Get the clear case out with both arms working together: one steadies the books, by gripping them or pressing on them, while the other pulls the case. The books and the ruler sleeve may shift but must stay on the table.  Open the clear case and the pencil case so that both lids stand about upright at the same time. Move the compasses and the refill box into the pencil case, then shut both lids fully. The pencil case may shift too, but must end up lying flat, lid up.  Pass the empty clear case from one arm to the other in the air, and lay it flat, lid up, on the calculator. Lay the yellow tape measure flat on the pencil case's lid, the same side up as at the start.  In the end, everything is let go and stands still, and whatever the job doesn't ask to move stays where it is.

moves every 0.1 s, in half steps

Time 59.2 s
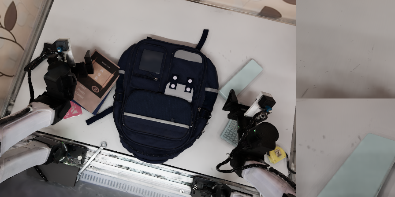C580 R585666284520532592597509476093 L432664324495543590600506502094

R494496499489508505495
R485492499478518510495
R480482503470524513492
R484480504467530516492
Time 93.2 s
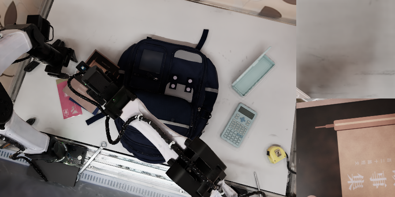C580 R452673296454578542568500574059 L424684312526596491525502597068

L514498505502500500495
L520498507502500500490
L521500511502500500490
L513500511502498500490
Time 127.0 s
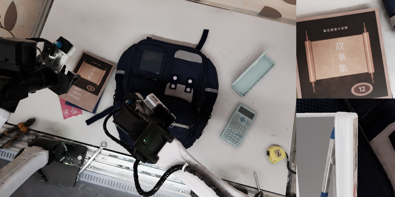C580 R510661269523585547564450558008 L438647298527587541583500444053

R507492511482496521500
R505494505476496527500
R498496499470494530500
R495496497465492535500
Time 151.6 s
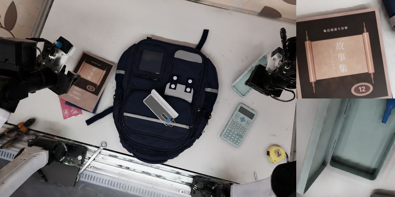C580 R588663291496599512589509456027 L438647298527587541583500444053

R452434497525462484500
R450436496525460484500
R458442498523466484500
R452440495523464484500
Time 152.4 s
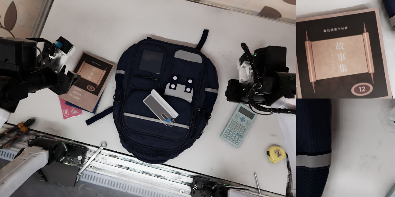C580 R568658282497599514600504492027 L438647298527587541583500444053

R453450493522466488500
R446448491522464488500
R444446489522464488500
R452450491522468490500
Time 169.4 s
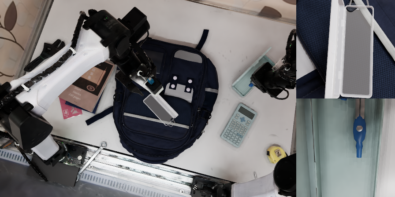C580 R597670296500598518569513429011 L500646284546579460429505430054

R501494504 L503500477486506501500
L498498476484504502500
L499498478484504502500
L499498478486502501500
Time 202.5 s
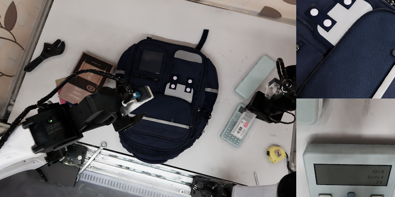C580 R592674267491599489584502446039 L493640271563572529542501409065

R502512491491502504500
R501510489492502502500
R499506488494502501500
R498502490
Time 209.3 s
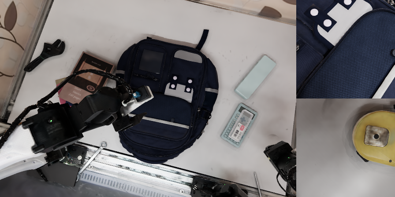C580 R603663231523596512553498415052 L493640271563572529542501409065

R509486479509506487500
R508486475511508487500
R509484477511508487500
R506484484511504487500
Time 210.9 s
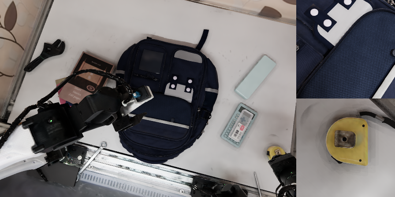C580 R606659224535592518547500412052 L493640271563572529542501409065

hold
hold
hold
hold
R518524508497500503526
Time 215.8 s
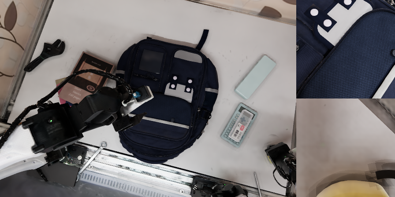C580 R617684230527595515548500412051 L493640271563572529542501409065

R486412520503500497500
R488392542510498491500
R486416567515494486500
R484452578518494487500
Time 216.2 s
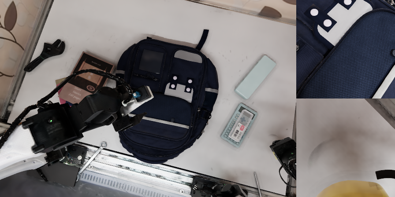C580 R614672237530593520552502414051 L493640271563572530542501409065

R484478584519496487500
R493482590523498484500
R502482600528498479500
R507482605529498476500
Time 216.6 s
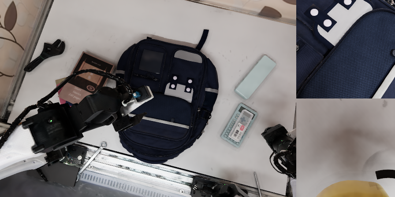C580 R609671249531591527557505418051 L493640271563572530542501409065

R506482608526498479500
R506482608520498483500
R506476610517498486500
R511464619514498490500
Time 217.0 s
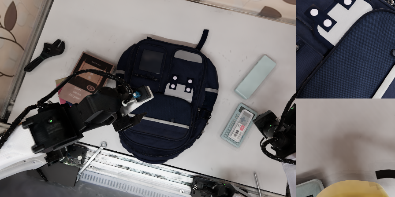C580 R606674261532590530561505421051 L493640271563572530542501409065

R512456625513498493500
R509460619507498496500
R500470607500496500500
R493478597495496503500
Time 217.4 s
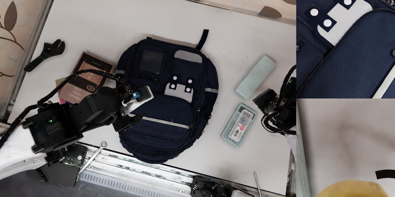C580 R606672279530590531564505423051 L493640271563572530542501409065

R491482589493496504500
R493482564494498501500
R492486551
R494490543498500499500
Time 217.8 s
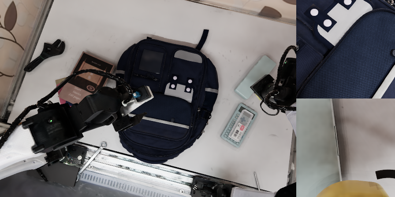C580 R604672289526593527566503425051 L493640271563572530542501409065

R495492547
R497492546
R499488539
R501486537505500497500
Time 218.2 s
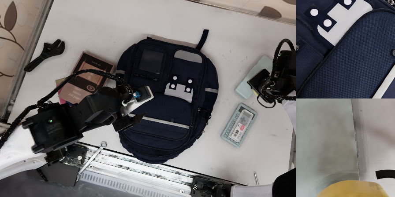C580 R602673294525593525566502425051 L493640272563572530542501409065

R503484536505500497500
R503484536505500497500
R500484535505500497500
R500486533505500497500
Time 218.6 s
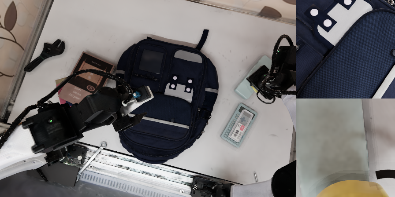C580 R602674297525594525566502425051 L493640272563572530542501409065

R501484529507500496500
R501484522507500496500
R503482520507500496500
R503482520507500496500
R503482520507500496500
R503482520507500496500
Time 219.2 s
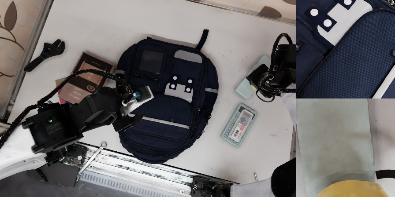C580 R602673298525594525566503425051 L493640272563572530542501409065

R502484518507500496500
R503488512505500497500
R504494507
R506494507
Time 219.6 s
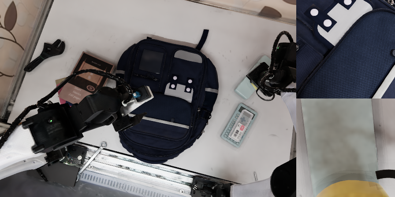C580 R602672299525593526566503425051 L493640272563572530542501409065

R504494507
R503496505
R503498503
hold
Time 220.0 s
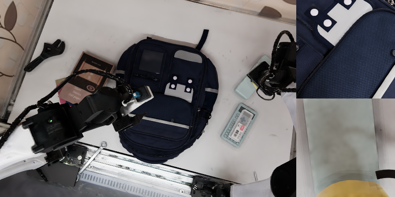C580 R602672300526593527566503425051 L493640272563572530542501409065

hold
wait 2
R500512498496500501500
R500522498494500501500
R500528498492500502500
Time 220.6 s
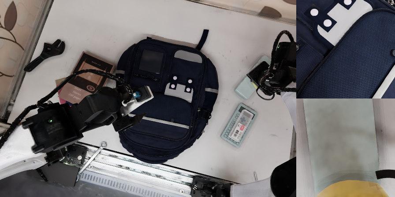C580 R602673300526593527566503425051 L493640272563572530542501409065

R500526498492500502500
R500522498494500501500
R500520500494500501500
R500522500494500501500
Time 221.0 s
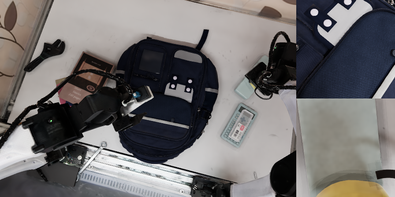C580 R602676300525594525566502425051 L493640272563572530542501409065

R498526499492500502500
R497526497492500502500
R497520497494500501500
R497512497
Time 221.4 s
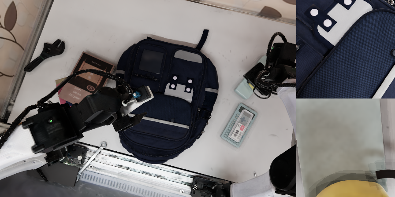C580 R602679300525594522566500425051 L493640272563572530542501409065

R498508499
R498508499
R498508499
R498508499
R497506497
R497504497
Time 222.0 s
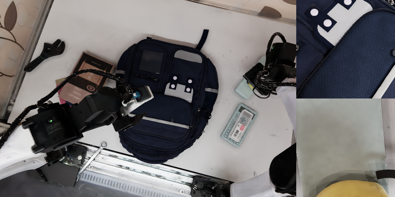C580 R602679300525594522566500425051 L493640272563572530542501409065

hold
hold
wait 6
R500502498498500500523
R500500498498500500523
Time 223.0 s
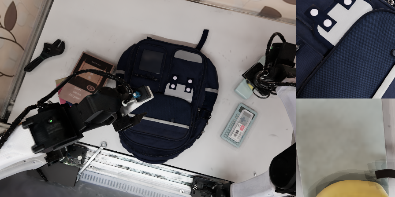C580 R602679300525594522566500425066 L493640272563572530542501409065

R500502498498500500515
R500502498
R499504496
R499504496
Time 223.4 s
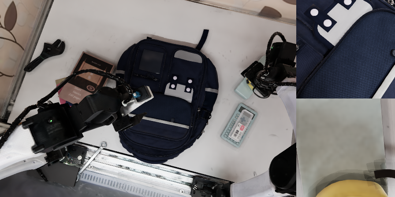C580 R602679300525594521566500425073 L493640272563572530542501409065

R494486493
R489470490
R482438486
R477410483
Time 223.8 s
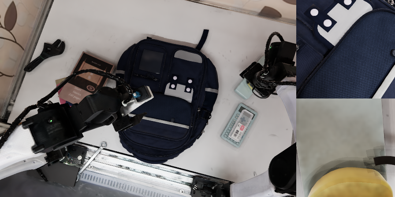C580 R600678298524595518567498425073 L493640272563572530542501409065

R474376478506502499500
R473356474508502498500
R482390476506502499500
R490436476
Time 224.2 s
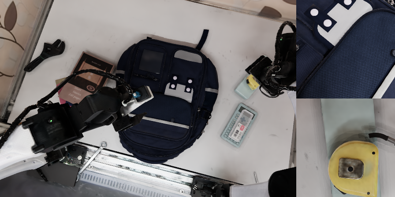C580 R597660298525594523567500426073 L493640272563572530542501409065

R496478476
R498492482
R499490488
R500490492
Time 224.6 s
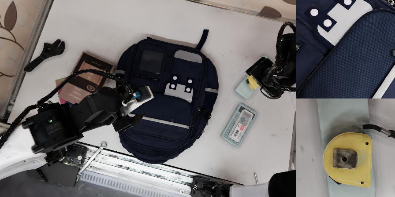C580 R596660296524595520566499425073 L493640272563572530542501409065

R501490494
R501490496
R501492496
R501496496
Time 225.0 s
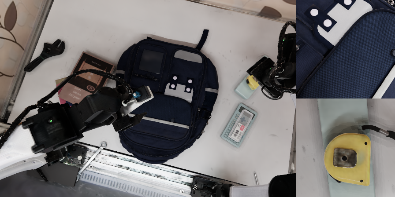C580 R596658295525594522566500425073 L493640272563572530542501409065

R501502496
R501506498
R501506498
R502504500
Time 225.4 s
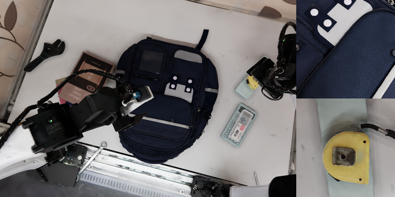C580 R596658295525595521566500425073 L493640272563572530542501409065

hold
hold
hold
hold
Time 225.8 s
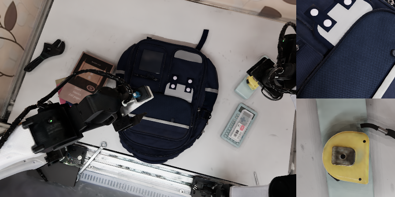C580 R596658295525595521566500425073 L493640272563572530542501409065

hold
hold
hold
hold
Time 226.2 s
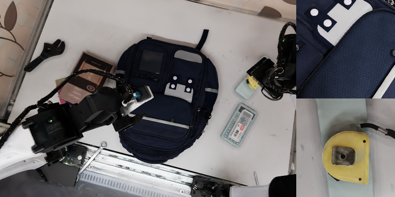C580 R596658295525595521566500425073 L493640272563572530542501409065

hold
hold
hold
hold
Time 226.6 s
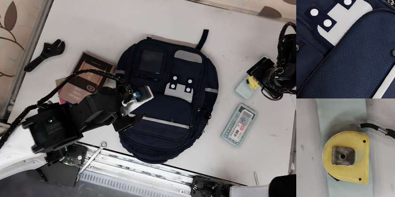C580 R596658295525595521566500425073 L493640272563572530542501409065

done
